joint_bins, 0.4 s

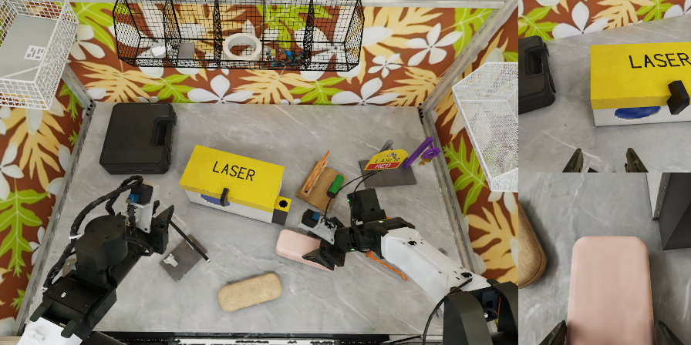R joints 11 92 44 -29 -41 -51, 256 -140 53, 4 67 -74, 93 -30 -23, 66. L joints -21 51 36 -14 -3 -1, 297 199 208, 83 -27 -49, -31 -95 0, 32. Camera 66 -2 834, 46 -1 -89, 1 -100 1

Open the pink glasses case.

123 141 141 110 119 123 170 128 128 128 128 128 128 88
